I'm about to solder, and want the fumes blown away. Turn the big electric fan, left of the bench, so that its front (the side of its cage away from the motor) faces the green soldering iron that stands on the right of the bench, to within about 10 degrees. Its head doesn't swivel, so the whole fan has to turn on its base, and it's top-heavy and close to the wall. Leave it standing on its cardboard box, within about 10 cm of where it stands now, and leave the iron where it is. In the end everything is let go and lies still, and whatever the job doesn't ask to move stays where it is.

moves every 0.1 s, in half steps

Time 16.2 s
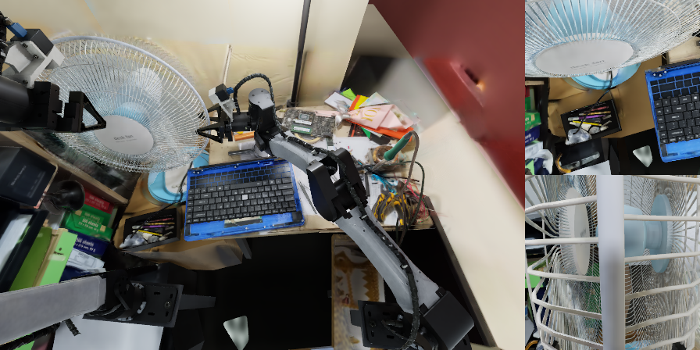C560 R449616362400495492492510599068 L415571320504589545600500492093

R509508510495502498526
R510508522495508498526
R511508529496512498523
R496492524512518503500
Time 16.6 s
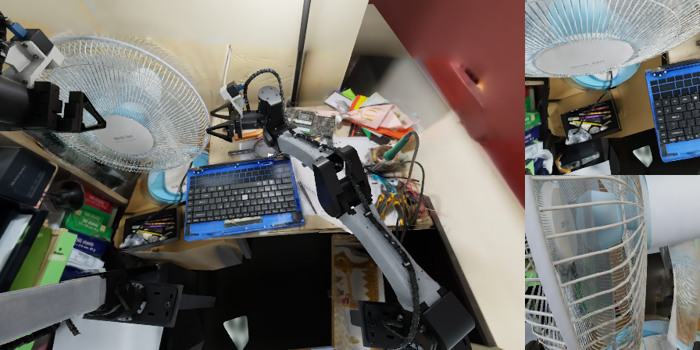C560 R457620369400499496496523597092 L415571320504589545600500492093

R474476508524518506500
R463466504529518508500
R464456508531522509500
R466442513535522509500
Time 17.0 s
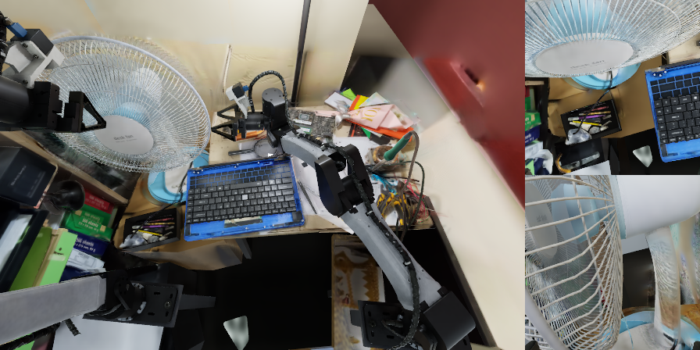C560 R459624373400501503504527596092 L415571320504589545600500492093

R464442508535520509500
R464436506537518510500
R464434506540518509500
R466434507540518509500
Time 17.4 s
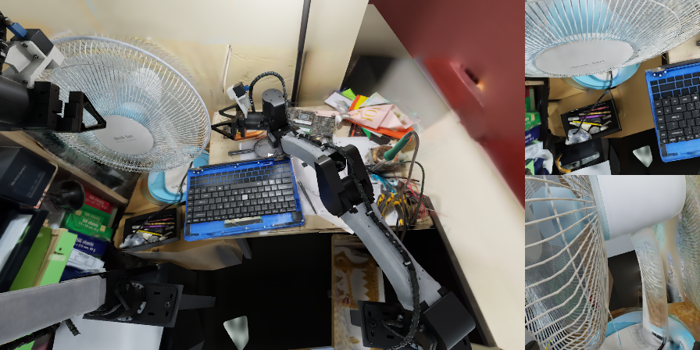C560 R459625375400501510510528596092 L415571320504589545600500492093

R467434505540516509500
R469434506538516508500
R469434506539516506500
R471432507541516507500
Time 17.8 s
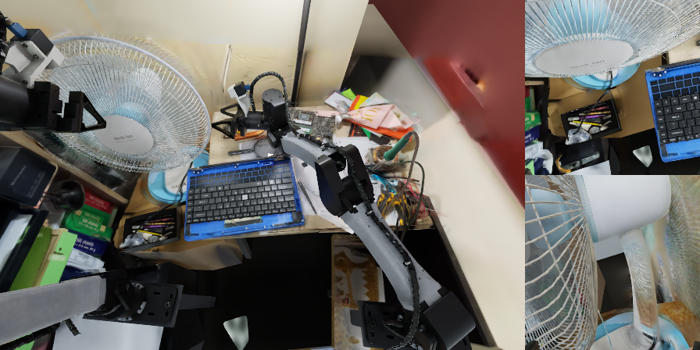C560 R460625378401502515515528595092 L415571320504589545600500492093

R469432502541512507500
R467430496541510507500
R464428493541508507500
R465428491541506507500
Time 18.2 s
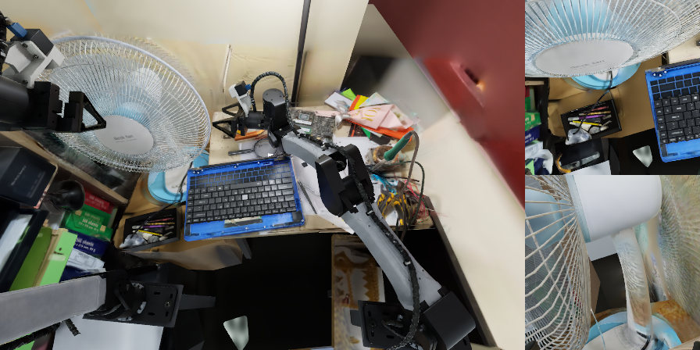C560 R461626379401503517517527595092 L415571320504589545600500492093

R463426490540506509500
R464426488540506509500
R469430491538504508500
R471440487532502507500
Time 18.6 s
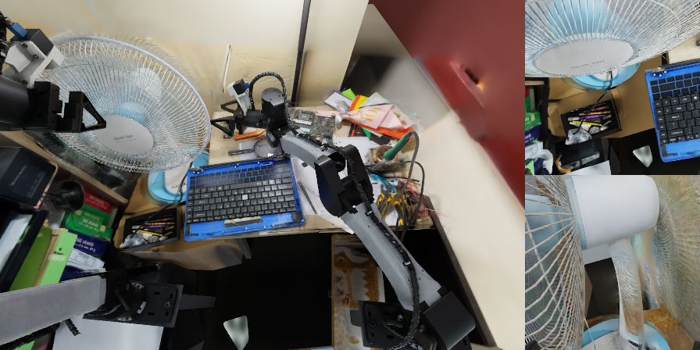C560 R459623380402500520520520596092 L415571320504589545600500492093

R477446488526500505500
R488464493518500504500
R497476497510500502500
R498478495
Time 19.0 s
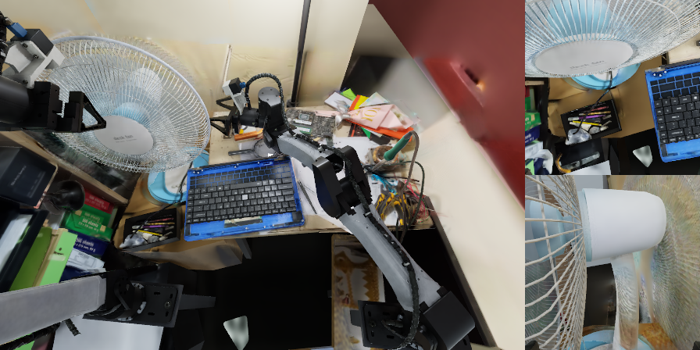C560 R457619379402497521520511597092 L415571320504589545600500492093

R498480495
R498484495
R498492495
R498504495
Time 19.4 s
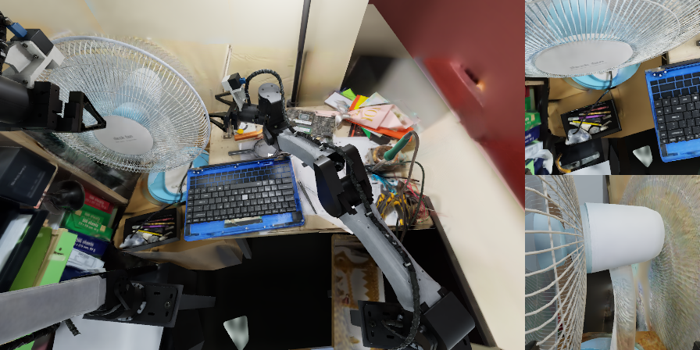C560 R457615379402495522521508597092 L415571320504589545600500492093

R498516495495496498500
R498518495495496498500
R498518495495496498500
R498516495495496498500
R498516495495496498500
R498516495495496498500
R498516495495498498500
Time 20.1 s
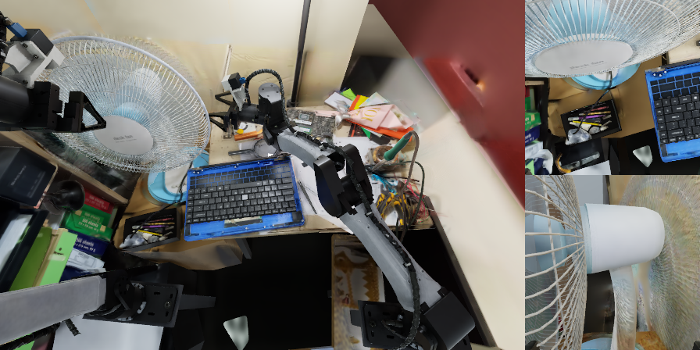C560 R457615379402495521521509597092 L415571320504589545600500492093

R497516497
R497514497
R497508497
R498508499
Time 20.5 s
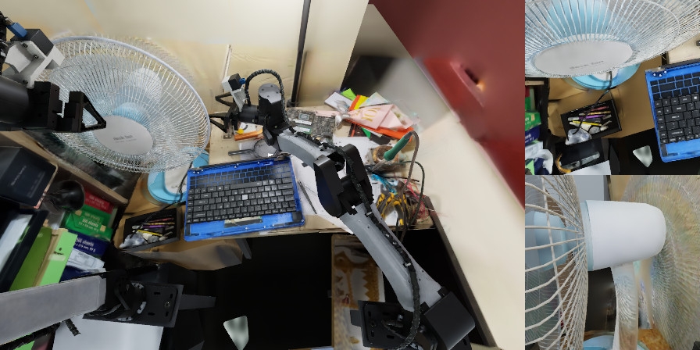C560 R457616379402495521520510597092 L415571320504589545600500492093

R498508499
R498504499
R498504499
R526504485500500500468
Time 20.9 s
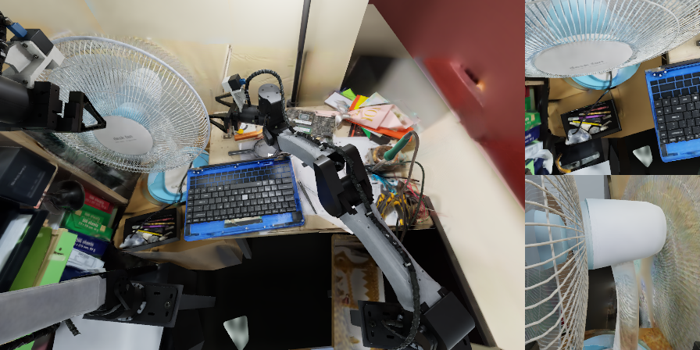C560 R457617378402497520520511597085 L415571320504589545600500492093

R551504472500500500468
R556488477504502502482
R550440476517506510466
R539416465524510515467
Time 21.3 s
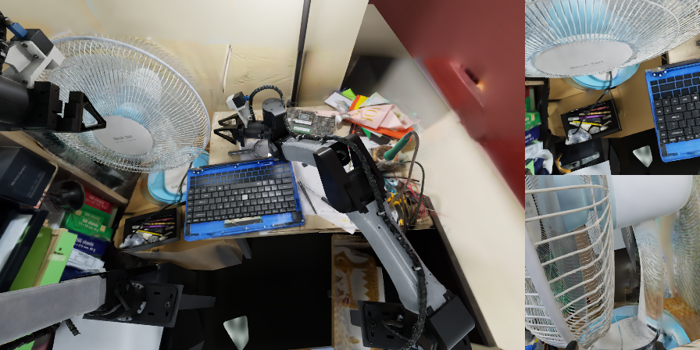C560 R460627369401504515515520597045 L415571320504589545600500492093

R537420455524512515483
R522426451522512514471
R501436448522512514471
R488444442519512511490
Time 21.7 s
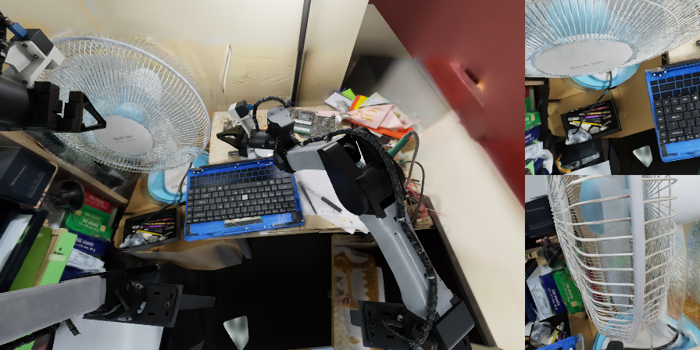C560 R463623357401502513514517598000 L415571320504589545600500492093

R495448472517514510500
R484448486517518512500
R472448499517520512500
R465456495516520509500
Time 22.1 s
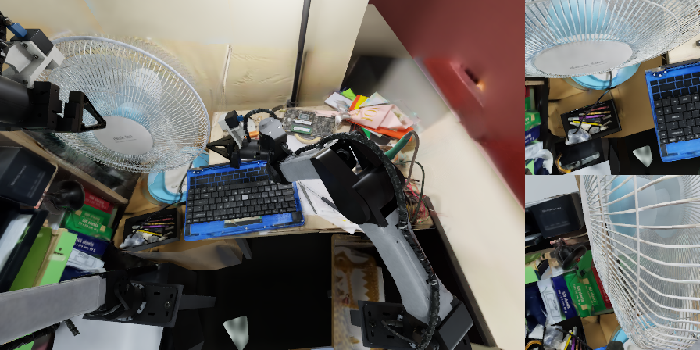C560 R456621345401500512512516598000 L415571320504589545600500492093

R446460503512518507500
R435460517512518507500
R453460538512520507500
R473474562510522507500
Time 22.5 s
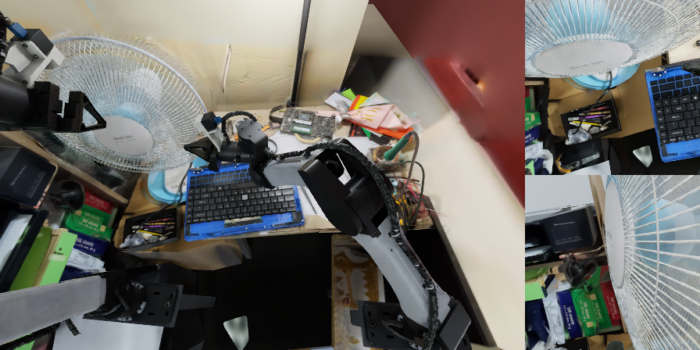C560 R445614340401496510510511599000 L415571320504589545600500492093

R494514574502522501500
R509536585497520497500
R520538589495518496500
R529530594497518497500
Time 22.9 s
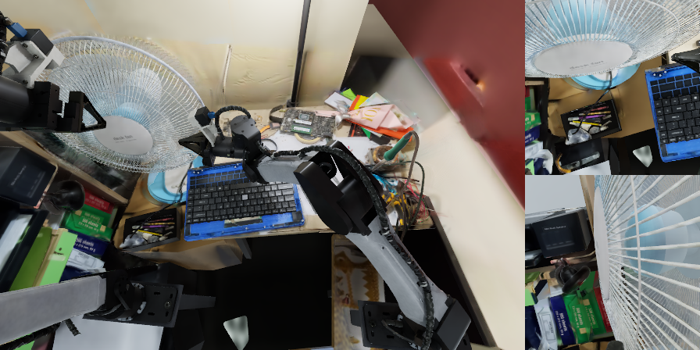C560 R441614345401496512512511599000 L415571320504589545600500492093

R534522591501518498500
R534520583500516500500
R528522569500514500500
R526524566498516499500
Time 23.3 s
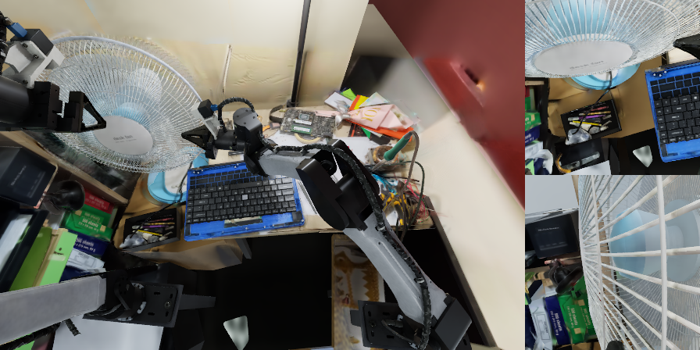C560 R442613350401495511510510599000 L415571320504589545600500492093

R529524572498518499500
R533522580498522499500
R536524586498524499500
R539524591498526499500
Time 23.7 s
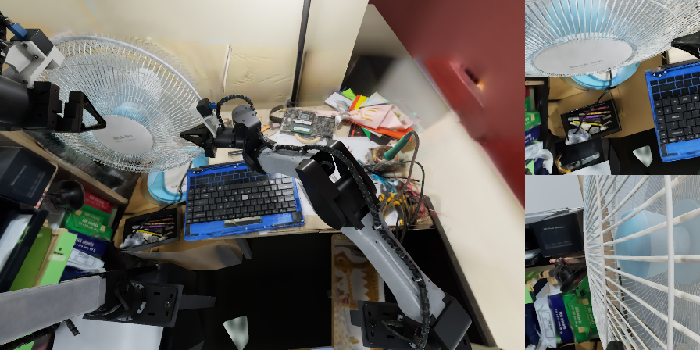C560 R441613350400495506506510599000 L415571320504589545600500492093

R539524589498528499500
R539524585496530498500
R541524581496530498500
R541524581498530499500
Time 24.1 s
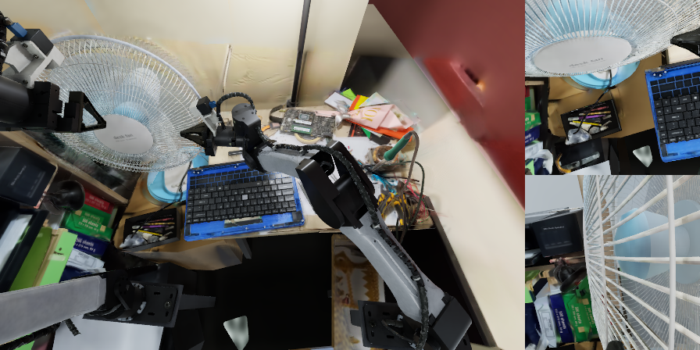C560 R440613351400495506505509599000 L415571320504589545600500492093

R541524581498530499500
R541524581498530499500
R539524576496530498500
R534522567496528498500
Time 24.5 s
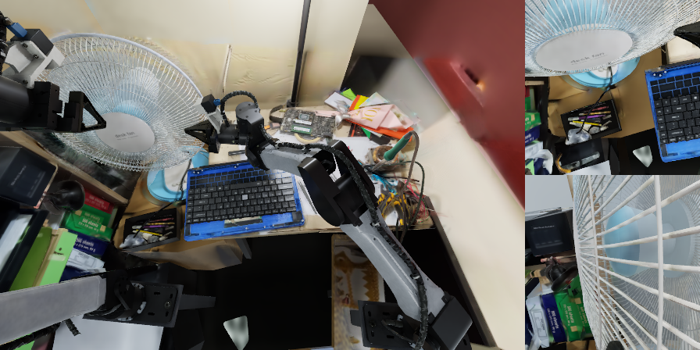C560 R444615356401496510510510599000 L415571320504589545600500492093

R522516549496522498500
R506508527497516501500
R491500505499508502500
R486494492
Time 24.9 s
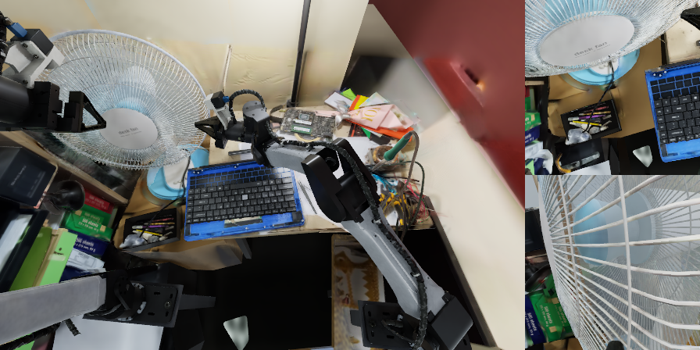C560 R448617363402497521520511597000 L415571320504589545600500492093

R485494485
R484492482502494501500
R488492484502494501500
R489492484502492501500
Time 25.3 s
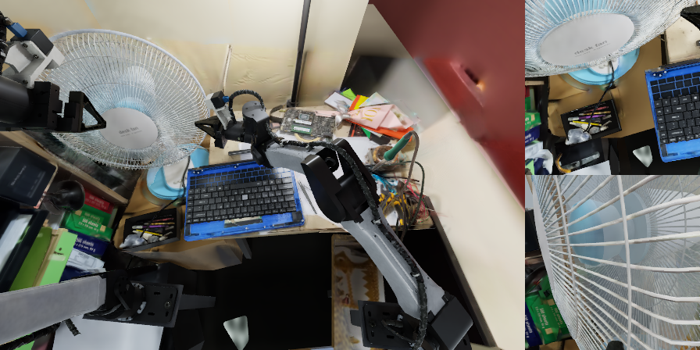C560 R447617364403497523522511597000 L415571320504589545600500492093

R490492483502492501500
R491492485502492501500
R491492485502494501500
R495494487502494501500
R499498488502494501500
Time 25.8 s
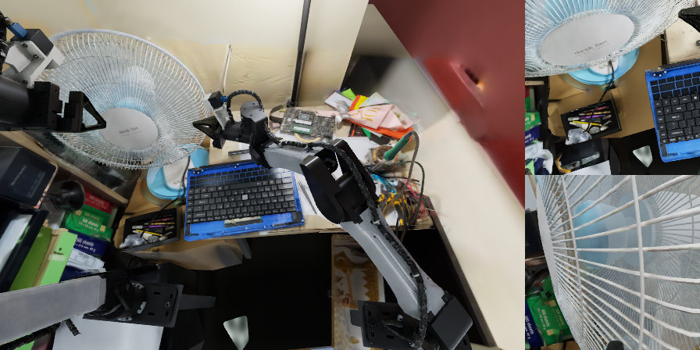C560 R446617363402497522521511597000 L415571320504589545600500492093

R500498491
R501498494
R502498495
R502498496
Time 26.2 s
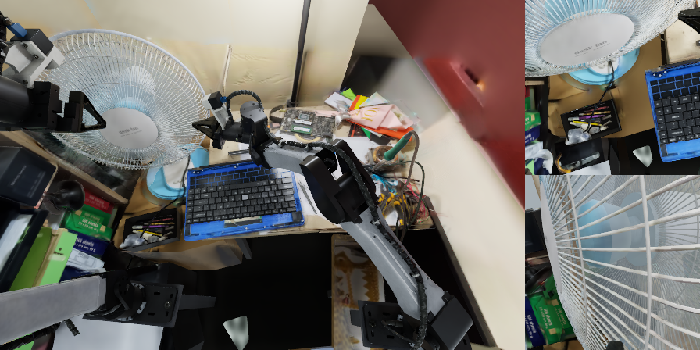C560 R446617362402497521520511597000 L415571320504589545600500492093

hold
hold
hold
hold
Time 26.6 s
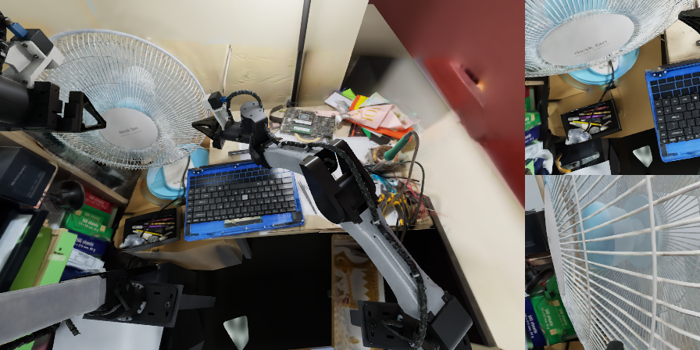C560 R446616362402496520519510598000 L415571320504589545600500492093

hold
hold
R502504501
R513500490498504499500 L475488511510510498500
R525494478498506499500 L448478523521520496500
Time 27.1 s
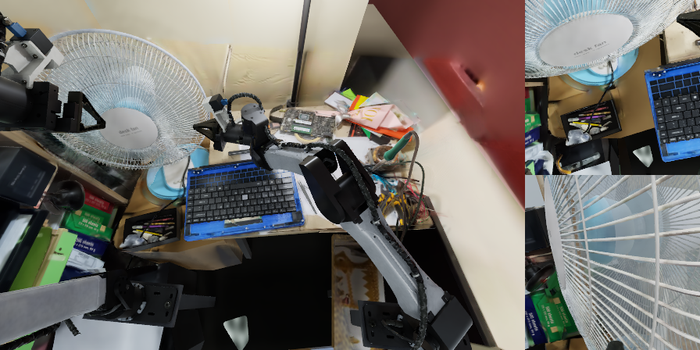C560 R447621360402498520519512597000 L413571321505589546600499491093

R525484478500506500500 L450476524522520494500
R535434474510512507533 L450470535528530495500
R547394468517516512533 L454464545534538493500
R543388473519516513521 L460468541531534494500
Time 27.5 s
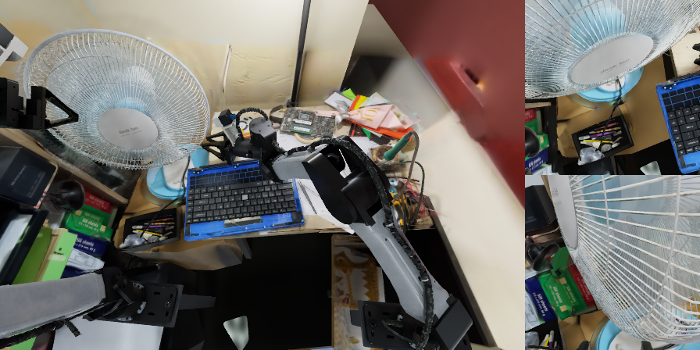C560 R454625353403504523523517596032 L402568324511583554599497484093

R546386474520516513540 L458466545535536496500
R553400473519518513540 L460464546537542495500
R548426475514516508540 L464464541535536496500
R552424477514518508522 L458468545535536496500
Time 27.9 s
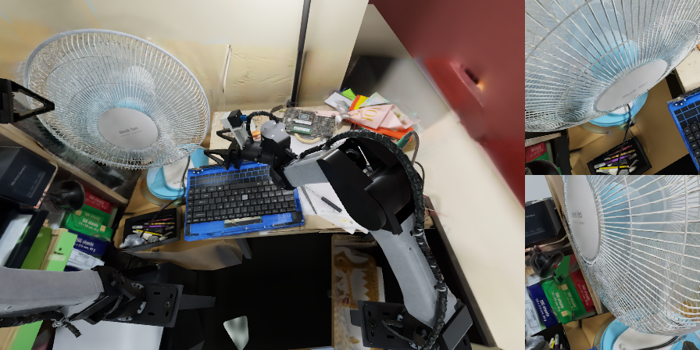C560 R461618347404502528528515595085 L393566330521575563596498471093

R557418475516520509513 L461468548537540495500
R554424478514518508500 L464468541534534493500
R557414479516518509500 L462476542534534491500
R563414482516520509500 L465478544535536489500
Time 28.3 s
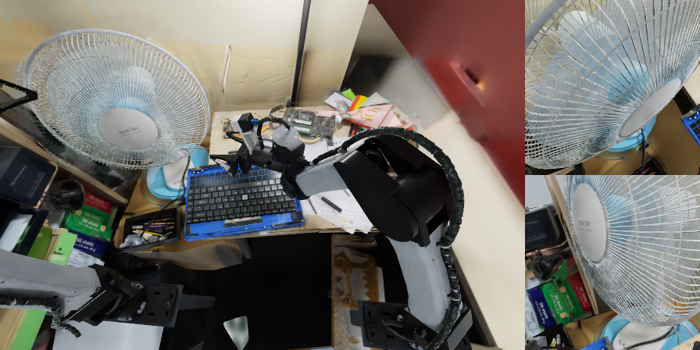C560 R469613340406501534534515593092 L384563337531565569590502457093

R557428484513518506500 L472476538533532490500
R558424486515520506500 L473484543531532490500
R557428490513518506500 L480488541529530489500
R558438486511518505500 L480488541529528489500
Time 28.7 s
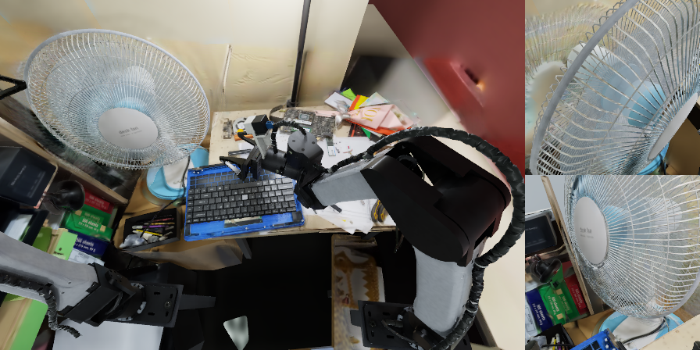C560 R476609336408501540539513591092 L378562344541556572585506447093

R543444497511514505500 L489492526523520488500
R532448501511514505500 L496496520518518488500
R527456503509512504500 L500494520518516488500
R528460501509510504500 L497494523517516490500
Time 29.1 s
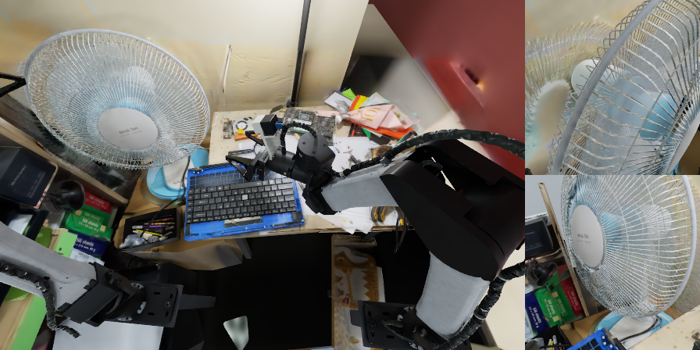C560 R481605334410500543543513589092 L375562349548548573580510441093

R525458502509510504500 L497500521514514489500
R524458504509510504500 L499502517512512488500
R523458503509510504500 L501500513510512487500
R523460503509508504500 L501498512512510488500
